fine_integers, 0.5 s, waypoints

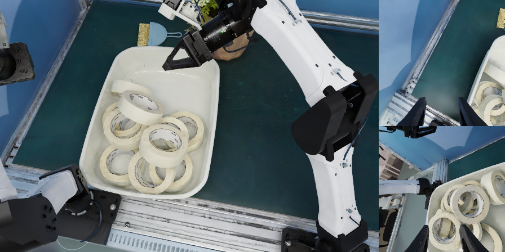R 270 115 285, -43 77 -47, 79 7 -61, 38. L 192 426 283, 49 30 -82, 47 -88 -5, 42. Camera -117 -1 746, 47 9 -88, 19 -98 0
26960,11460,28486,-16354,-12636,-1907,3752,19178,42599,28269,-27489,-6653,-8478,4191

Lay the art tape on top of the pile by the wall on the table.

27314,14999,24087,-16870,-12419,-1042,3866,18675,41982,26136,-28322,-7293,-7312,4170
